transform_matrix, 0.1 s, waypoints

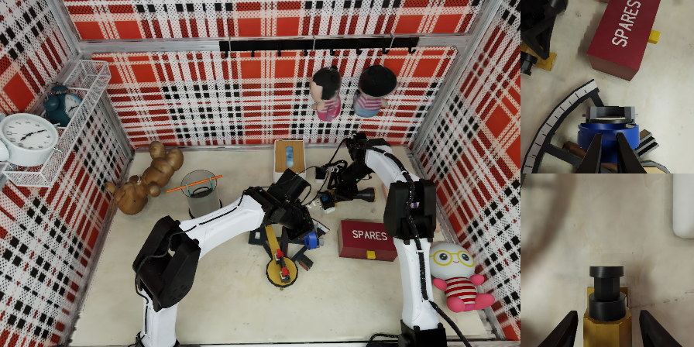R 490 -193 47, 2 43 -90, 100 -4 1, 57. L 306 -85 141, 14 -59 -79, -97 -23 0, 12. Camera -124 52 898, 64 0 -77, -1 -100 -1
right matrix: 0.033 0.999 0.022 0.490 0.903 -0.039 0.428 -0.193 0.428 0.005 -0.904 0.047; gripper: 0.057
left matrix: 0.180 -0.973 0.143 0.306 -0.772 -0.230 -0.592 -0.085 0.609 -0.003 -0.793 0.141; gripper: 0.012

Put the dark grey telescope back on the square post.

right matrix: 0.028 0.999 0.024 0.490 0.903 -0.036 0.427 -0.193 0.428 0.010 -0.904 0.047; gripper: 0.058
left matrix: 0.172 -0.974 0.144 0.308 -0.771 -0.224 -0.596 -0.101 0.613 -0.009 -0.790 0.138; gripper: 0.000
